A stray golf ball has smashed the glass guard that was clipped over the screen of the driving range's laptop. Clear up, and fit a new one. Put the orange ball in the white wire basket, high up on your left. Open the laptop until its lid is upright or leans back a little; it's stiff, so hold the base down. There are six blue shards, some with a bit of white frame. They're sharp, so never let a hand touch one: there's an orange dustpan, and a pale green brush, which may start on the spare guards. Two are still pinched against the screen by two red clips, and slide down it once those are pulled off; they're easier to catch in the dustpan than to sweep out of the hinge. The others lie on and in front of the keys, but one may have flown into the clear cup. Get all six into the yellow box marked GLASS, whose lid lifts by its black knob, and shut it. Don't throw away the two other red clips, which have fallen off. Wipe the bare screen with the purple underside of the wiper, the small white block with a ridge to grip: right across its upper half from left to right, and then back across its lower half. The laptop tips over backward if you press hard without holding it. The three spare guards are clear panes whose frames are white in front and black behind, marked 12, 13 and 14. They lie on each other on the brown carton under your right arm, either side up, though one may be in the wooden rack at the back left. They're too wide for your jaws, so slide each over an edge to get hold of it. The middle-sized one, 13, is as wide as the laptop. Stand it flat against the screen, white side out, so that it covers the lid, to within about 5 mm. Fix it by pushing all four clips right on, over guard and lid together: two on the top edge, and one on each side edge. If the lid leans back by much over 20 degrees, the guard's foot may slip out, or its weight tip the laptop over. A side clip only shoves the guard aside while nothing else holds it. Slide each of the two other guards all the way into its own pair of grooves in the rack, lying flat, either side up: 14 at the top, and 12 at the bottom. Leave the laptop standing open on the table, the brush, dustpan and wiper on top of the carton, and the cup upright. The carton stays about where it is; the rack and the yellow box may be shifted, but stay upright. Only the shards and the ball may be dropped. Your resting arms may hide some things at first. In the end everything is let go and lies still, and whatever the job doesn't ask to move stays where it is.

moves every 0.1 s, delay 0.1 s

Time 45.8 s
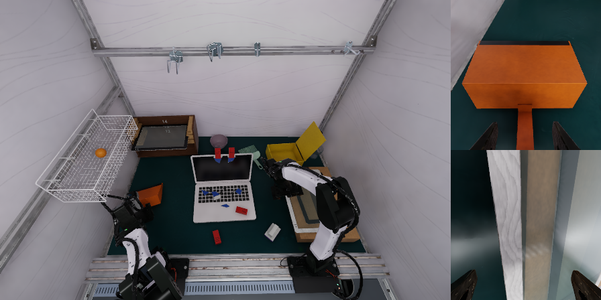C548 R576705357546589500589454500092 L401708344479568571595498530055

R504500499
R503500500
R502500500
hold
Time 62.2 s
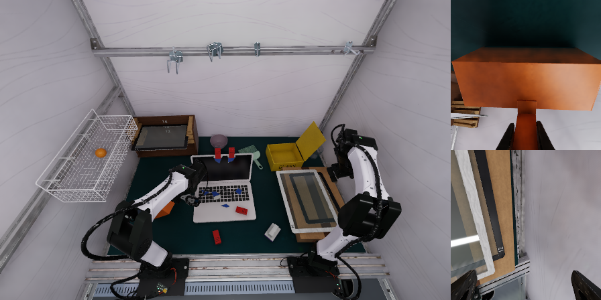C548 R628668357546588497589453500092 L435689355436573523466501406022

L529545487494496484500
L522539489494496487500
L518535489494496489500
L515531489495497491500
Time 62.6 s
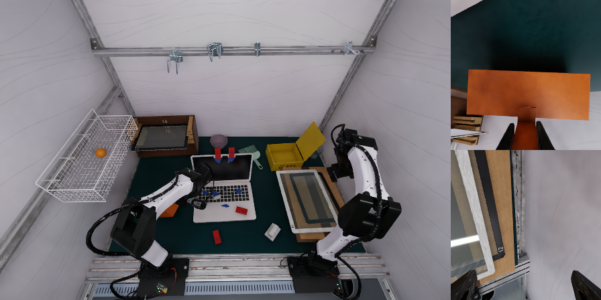C548 R628668357546588497589453500092 L441696353443579521467502406022

L514530489495497492500
L511526490495498493500
L509524491495498493500
L508523491495498493500
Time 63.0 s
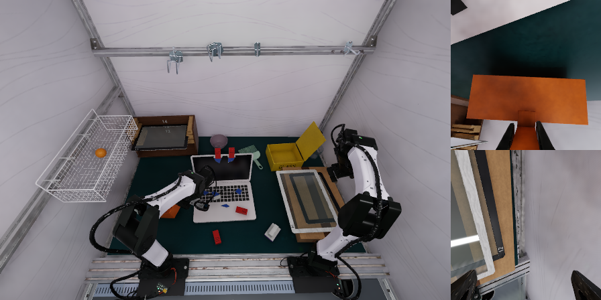C548 R628668357546588497589453500092 L444700353446581521467502406022

L508523491495498493500
L507522491495498494500
L506522490494499495500
L506522489494500497500
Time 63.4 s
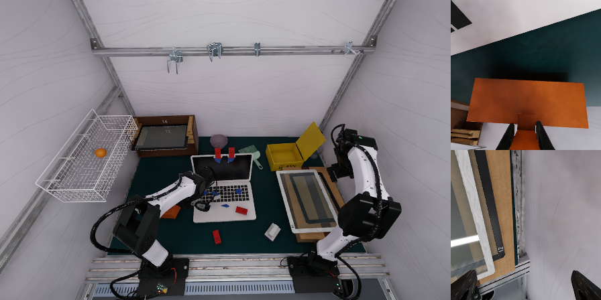C548 R628668357546588497589453500092 L445703352448583520467502406022

L504521489494500497500
L503518489494499498500
L502515490495499497500
L501514490495499498500
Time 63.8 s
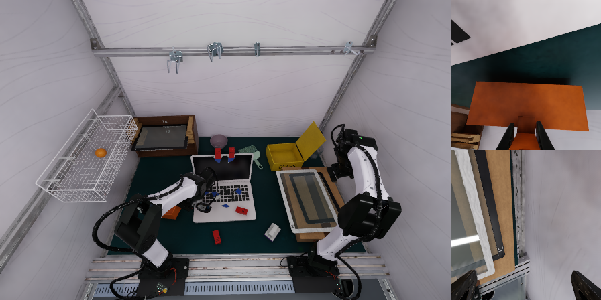C548 R628668357546588497589453500092 L446704352449584520466501406022

L501513490495499498500
L501513490495499498500
L500511491495499498500
L500508492495499499500
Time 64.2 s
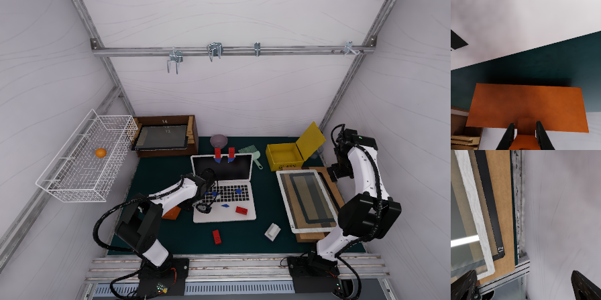C548 R628668357546588497589453500092 L446706351450584519466501406022

L500505494496499499500
L499502495
L498501496
L498499497
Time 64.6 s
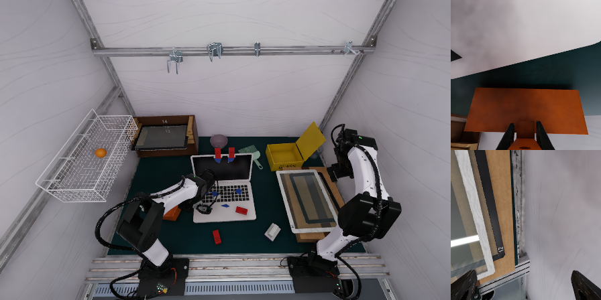C548 R628668357546588497589453500092 L447708350451586516467499406022

L498499498
L498498499
L498498499
L498498500
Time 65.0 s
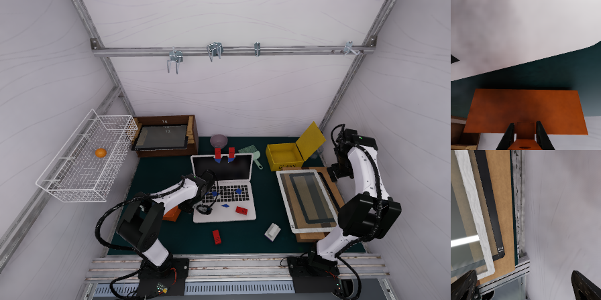C548 R628668357546588497589453500092 L447708350451586515467498406022

L499498500
L499498501
hold
hold
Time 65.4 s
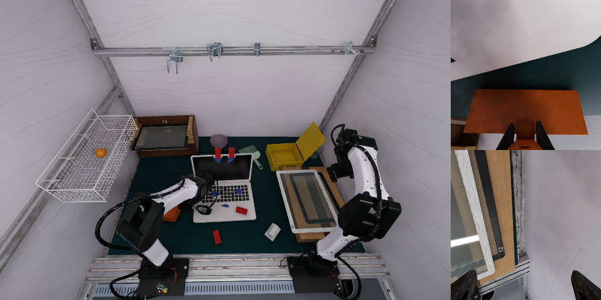C548 R628668357546588497589453500092 L447708349451586514467497406022

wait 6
L500499501501500500530
L500499502501500500530
L501499502502500500517
L501499503
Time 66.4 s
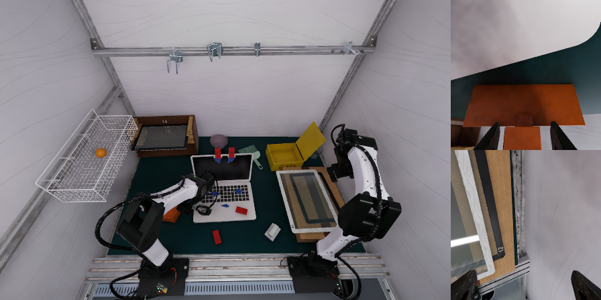C548 R628668357546588497589453500092 L447708349450586514467496406051

L501499503
L501499503
L500496502501500500500
L499493500500499500500
L498485496498499501500
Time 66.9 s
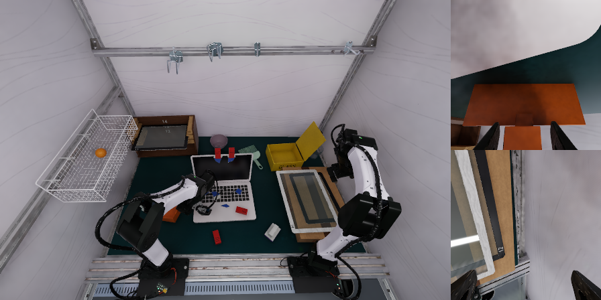C548 R628668357546588497589453500092 L446708349450586514467496406051

L498478492497499502500
L504468494499499499500
L509461497501499497500
L527465505505503488500
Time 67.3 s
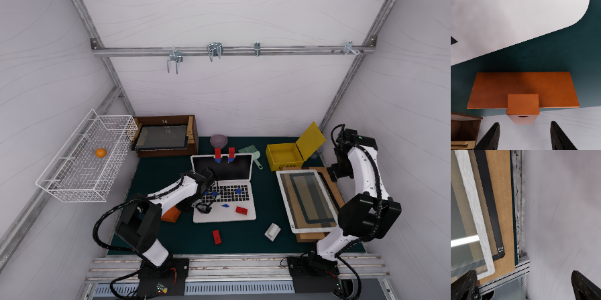C548 R628668357546588497589453500092 L447700349450586514468497405051

L542473510507506481500
L557489507506511474500
L566500506506515469500
L575503508507518465500
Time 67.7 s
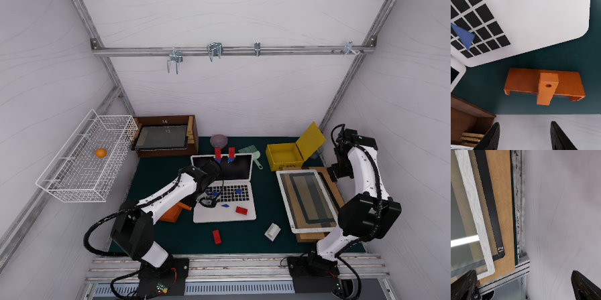C548 R628668357546588497589453500092 L460693352469592524461511408051

L580503510509519463500
L583500511510521462500
L586498512512523461500
L587494513513524460500
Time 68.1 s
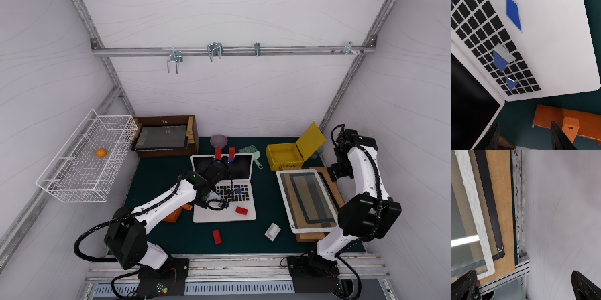C548 R628668357546588497589453500092 L480695353503594534453531417051

L588490514514525460500
L588485513516526460500
L588480512518528460500
L586477510520529461500
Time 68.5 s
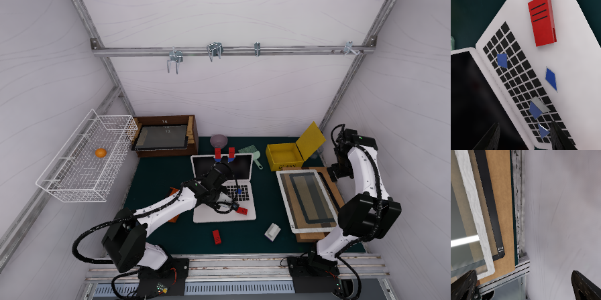C548 R628668357546588497589453500092 L501696355540583538451555432051

L585475509521529462500
L583477506522530463500
L580476503523530464500
L578472502525531465500
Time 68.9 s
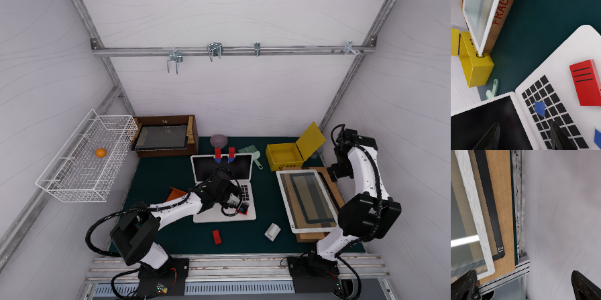C548 R628668357546588497589453500092 L521696357570562535457576452051

L576467502527531465500
L573469499527531466500
L570469498528531467500
L567474498527529470500
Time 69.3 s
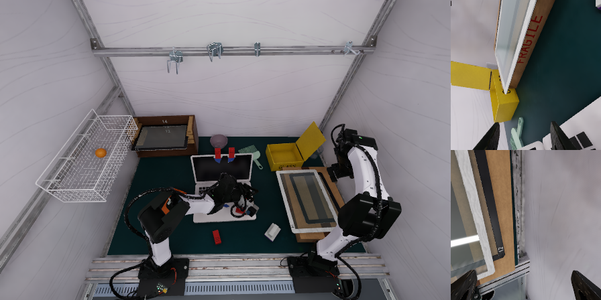C548 R628668357546588497589453500092 L541698358590538523468591474051

L562481498526526473500
L553491497521521479500
L545501496516516483500
L535507491510512489500
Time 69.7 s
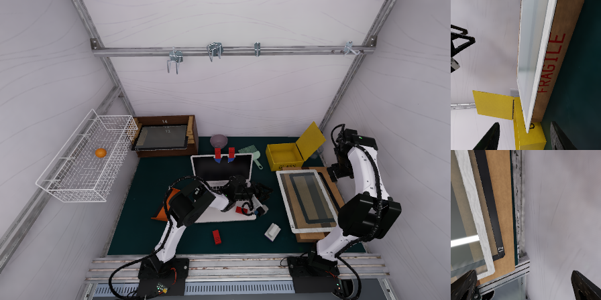C548 R628668357546588497589453500092 L559700360598519510482598494051

L529512488506509492500
L518506488505507494500
L511500491504506495500
L505494494504504495500
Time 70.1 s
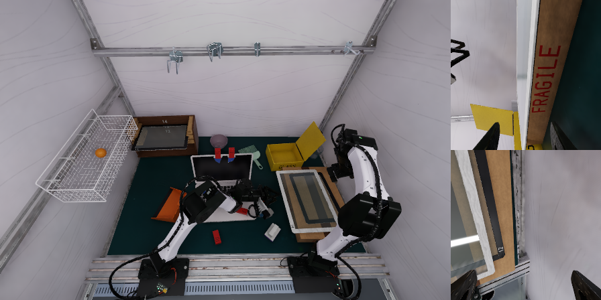C548 R628668357546588497589453500092 L565706358598517505483599496051

L504492496504504495500
L503493496504504495500
L503494496504504495500
L503495496504503496500
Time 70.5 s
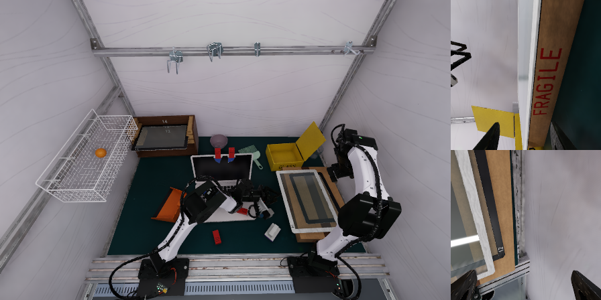C548 R628668357546588497589453500092 L565704358599514504486599498051

L502498497503502497500
L501499498
hold
hold
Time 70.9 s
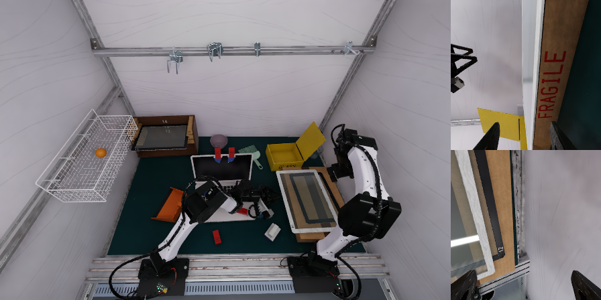C548 R628668357546588497589453500092 L566703357599512502488599500051

hold
hold
hold
L505505502498499502500
L510509505496498504500
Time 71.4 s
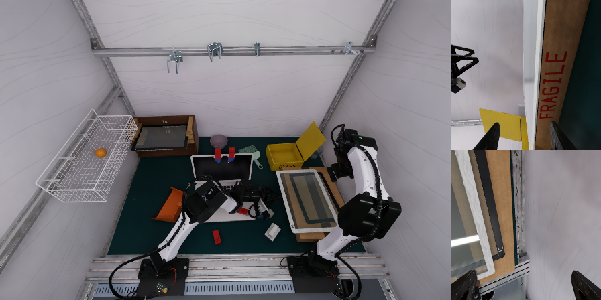C548 R628668357546588497589453500092 L566703357599511502489599501051

L517509504496498504500
L518510502496498504500
L517511501496498504500
L512511502496498504500
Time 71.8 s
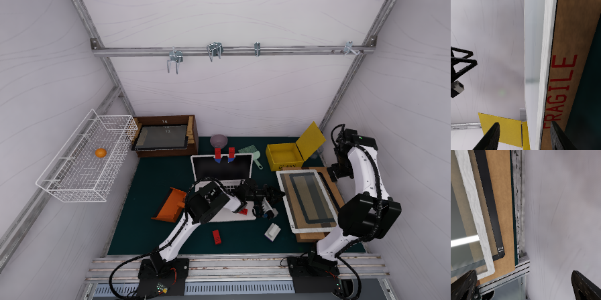C548 R628668357546588497589453500092 L572703357599511501489599502051

L509510503496497503500
L507508503496497503500
L508507503497498502500
L508506502497498502500
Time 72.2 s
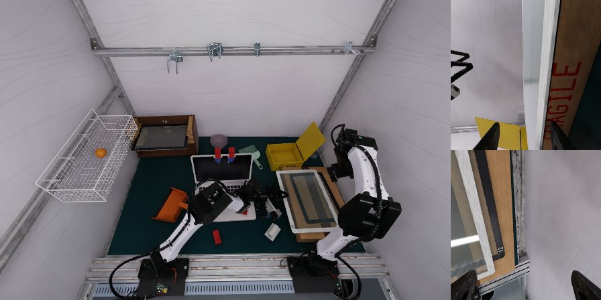C548 R628668357546588497589453500092 L576704357599512501488599502051

L507505502498498502500
L506504502498498501500
L504504502
L502505503498498502500
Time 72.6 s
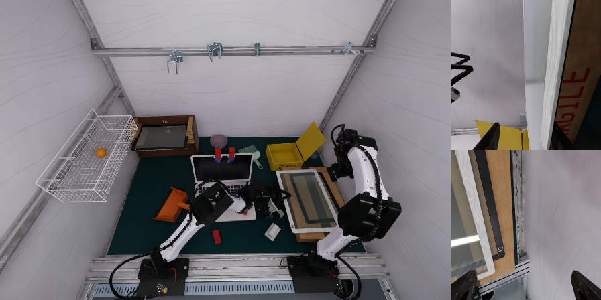C548 R628668357546588497589453500092 L578703357599511501489599502051

L500505503498498502500
L500505503498498502500
L500505503498498502500
L500505503498498502500
L500505502498499502500
L500504502
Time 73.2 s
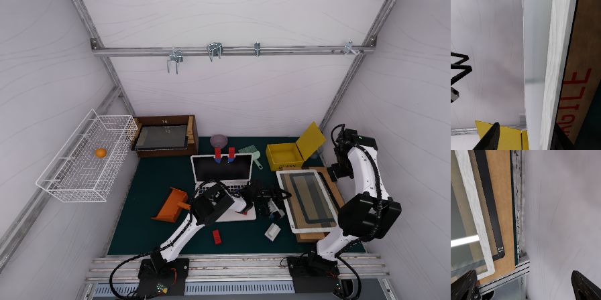C548 R628668357546588497589453500092 L578704357599512502488599502051

L500503501
hold
hold
hold
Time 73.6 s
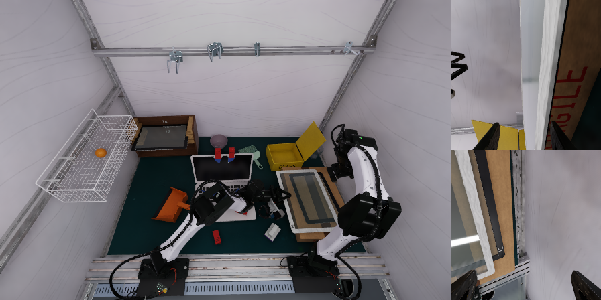C548 R628668357546588497589453500092 L578705358599513502487599501051

hold
L499499500499500500460
L499499500500500500460
L499499500500500500467
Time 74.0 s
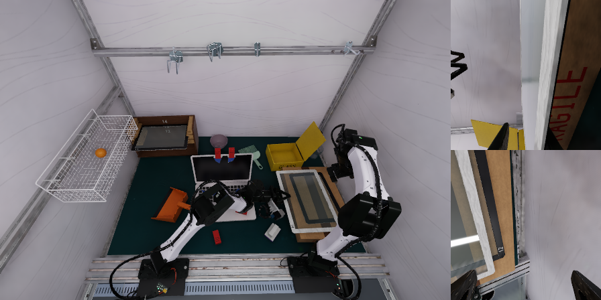C548 R628668357546588497589453500092 L578705357599513502487599500012

L499498500500500499488
L500498500500500499494
L499502500499500501495
L499505500498499502495
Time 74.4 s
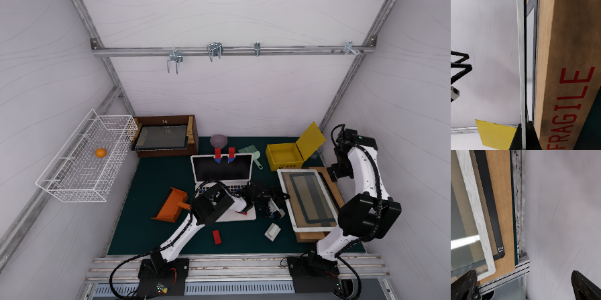C548 R628668357546588497589453500092 L578703357599511502489599502005

L499505500
L499505500
L499505500
L499505499
L499505499
L499505500
L499504500
L499504499
L499504499
L499503500
L499503500
L499503500
L499503500
L499503500
L499503500
L499503500
L499503499
L499503500
L499503500
L499503500
L499503500
L500503500
L500503499
L500503499
L500503500
L495502501499500503495
L490502502498499506495
L485490503500498507495
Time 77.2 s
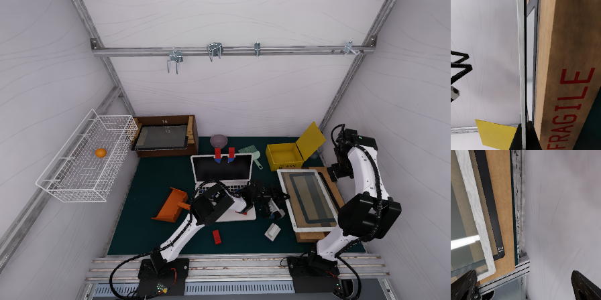C548 R628668357546588497589453500092 L578703357599512503488599502005

L483480504503497508495
L476467505508495508495
L472456506513493508495
L467445506518493507495
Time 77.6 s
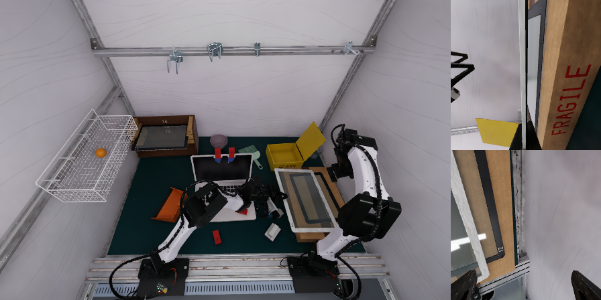C548 R628668357546588497589453500092 L571697355597523505477597500005

L466435507523493506495
L465427509526494503495
L466419511528495500495
L466411512530496497495
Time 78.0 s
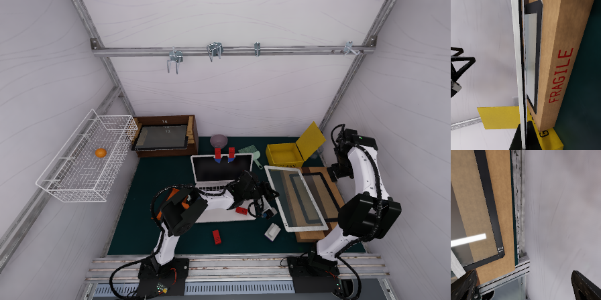C548 R628668357546588497589453500092 L558688354591539514461592502005

L467404512530497495495
L467396510530497492495
L468388509530497489495
L468383507528496486495
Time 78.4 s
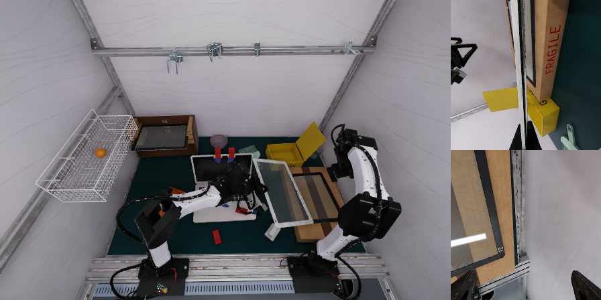C548 R628668357546588497589453500092 L544675354585546524451587506005

L467382506527495485495
R499502502502501500500 L465385505525494484495
R498504503503502500500 L463386504524493483495
R494509503504503500500 L461389502523491481495
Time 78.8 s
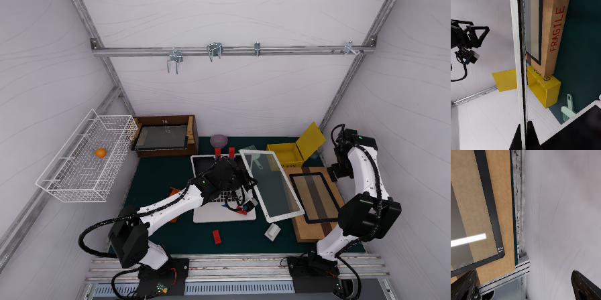C548 R629668357547588498588453499092 L529660354582547534449586504005

R489513503505505501500 L460391500521490479495
R473521503505505502500 L459391499520489476495
R460526505507506502500 L457394498519488475495
R444535505507505503500 L454400498518487473495
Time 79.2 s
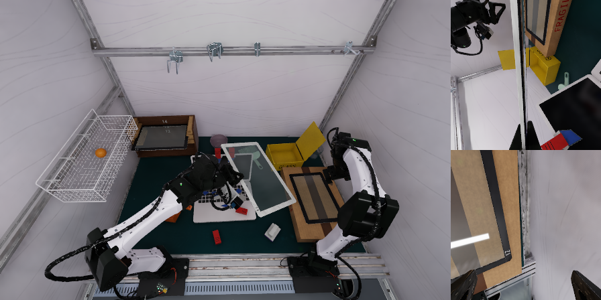C548 R622675357545589496589455498092 L513645352578541547455589497005

R436540505507505503500 L452405497517486471495
R431542505507504502500 L450412497516486470495
R430543504506504502500 L450417498516487470495
R438539503505503500500 L449421502518486470495
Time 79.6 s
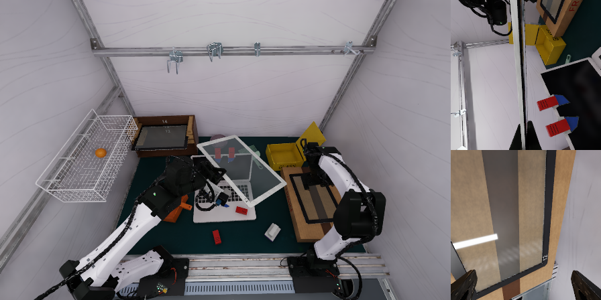C548 R600689358544590498590456500092 L495637351572533561471594484005

R446537501502503499500 L450424503520486471495
R463528500501503498500 L450432505521485474495
R477518499500503498500 L449435507522483476495
R490509498501503499500 L450441507524482478495
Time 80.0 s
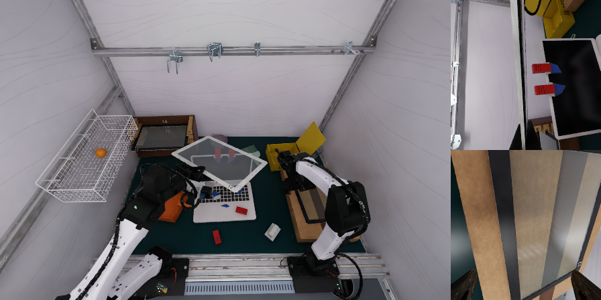C548 R586698359546589500589454502092 L475638355558528576493595470005

R497504498501503499500 L451445507526480481495
R499503497 L455449504527482484495
R499503497 L458449504528482486495
R499503497 L462448503530486488495
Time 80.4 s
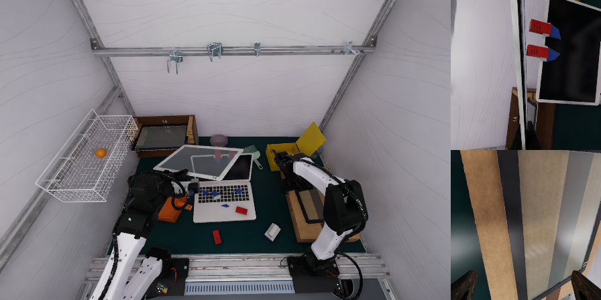C548 R585699359545589500589455499092 L457647357540528587515592464005

R499503496 L466449502531489490495
R500503496 L462448502533489494495
R501502497 L460444501535490498495
L455443502536489502495
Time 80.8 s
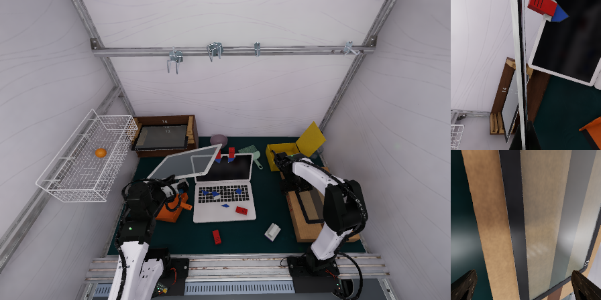C548 R585699359546589499589454499092 L441658357522528593534588466005

L453442503536489506495
L453443503536489510495
L453444502534489513495
L455445503532491518495
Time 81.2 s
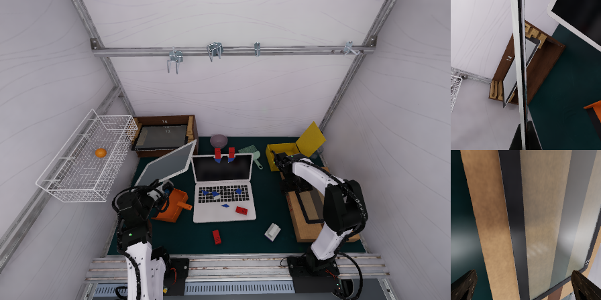C548 R585699359546589499589454499092 L422666357502523597548585479005

L456446503530492523495
L469446504529498529495
L480445504528503535495
L493440505528508542495
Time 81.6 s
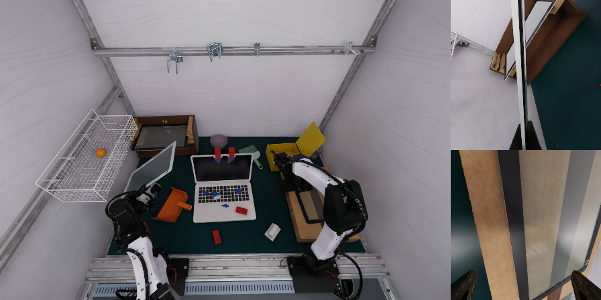C548 R585699359546589499589454499092 L408676356489524596553584486005

L500437505528511548495
L503437505527512551495
L502439504525512552495
L498442504524508551495
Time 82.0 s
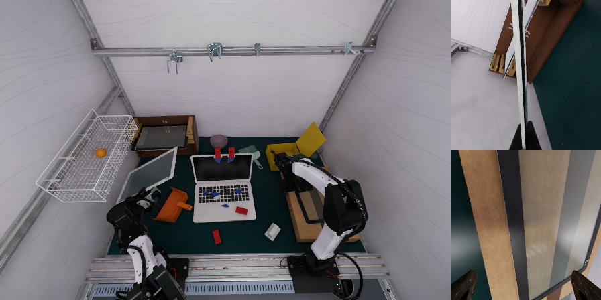C548 R585699359546589499589454499092 L406681357492520598539591485005

L495445505522505549495
L497446509521503544495
L499443513521502540495
L509442520522505534495
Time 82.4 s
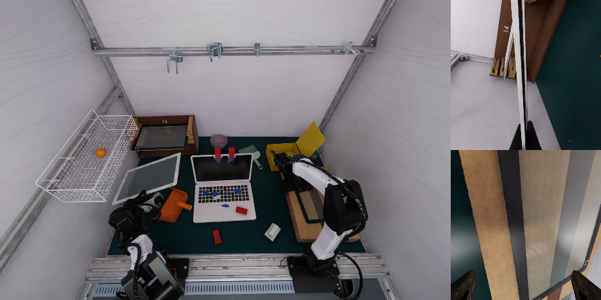C548 R585699359546589499589454499092 L405686357491520598525595483005

L520444526521509529495
L515441521522507527495
L505436514523504526495
L496432509525501526495
